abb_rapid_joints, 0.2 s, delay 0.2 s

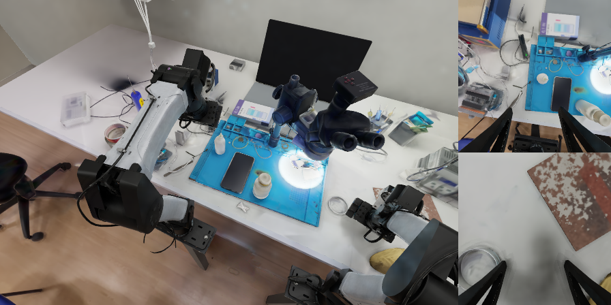R joints -17 82 31 -13 -1 -3, 280 -310 20, 42 -10 -90, -24 -97 0, 89. L joints 10 69 72 -67 0 0, 271 276 238, 45 8 -89, 16 -99 0, 72. Camera -127 16 719, 53 23 -81, 42 -91 1
T_ROB_R: MoveAbsJ [-16.6,82.4,31.2,-13.3,-1.2,-2.6], vmax, fine, tool0;
T_ROB_R: g_MoveTo 89.3;
T_ROB_L: MoveAbsJ [10.3,68.5,72.5,-67.0,0.5,0.2], vmax, fine, tool0;
T_ROB_L: g_MoveTo 71.5;

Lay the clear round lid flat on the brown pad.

T_ROB_R: MoveAbsJ [-10.3,75.7,35.6,-24.4,1.4,2.9], vmax, fine, tool0;
T_ROB_R: g_MoveTo 88.2;
T_ROB_L: g_MoveTo 71.6;
